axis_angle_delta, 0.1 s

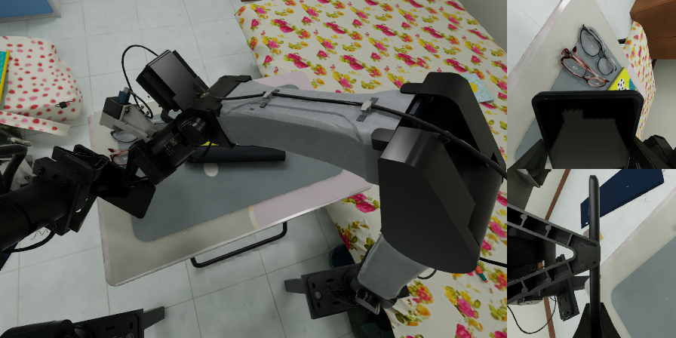R 243 134 133, -23 78 -58, 62 -34 -71, 7. L 257 191 132, 61 -35 -71, 51 -51 69, 75. Camera 52 -1 569, 38 -16 -91, -19 -98 10

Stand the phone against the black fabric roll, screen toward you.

right position: 0.0 0.0 0.0; rotation: 0.64 -0.58 -0.50 0.1; gripper: 0.0
left position: -0.1 0.0 -0.3; rotation: -0.06 0.97 -0.23 0.8; gripper: 3.3
